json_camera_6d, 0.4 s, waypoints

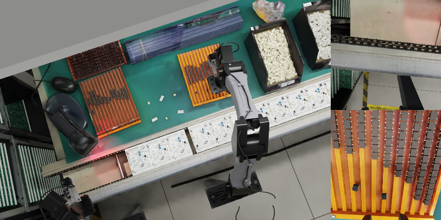R 211 -94 1310, -2 14 99, 95 -32 7, 27. L -299 341 1191, -7 6 100, 90 -42 9, 30. Camera 1337, 0 -19 -98
{"right": {"position": [0.211, -0.094, 1.310], "rotation": [-0.325, -0.937, 0.125, 0.945, -0.319, 0.068], "gripper": 0.027}, "left": {"position": [-0.299, 0.341, 1.191], "rotation": [-0.423, -0.906, 0.027, 0.904, -0.420, 0.086], "gripper": 0.030}}

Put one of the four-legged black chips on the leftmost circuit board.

{"right": {"position": [0.210, -0.085, 1.323], "rotation": [-0.325, -0.931, 0.166, 0.946, -0.319, 0.063], "gripper": 0.026}, "left": {"position": [-0.302, 0.339, 1.191], "rotation": [-0.404, -0.914, 0.013, 0.911, -0.402, 0.090], "gripper": 0.030}}
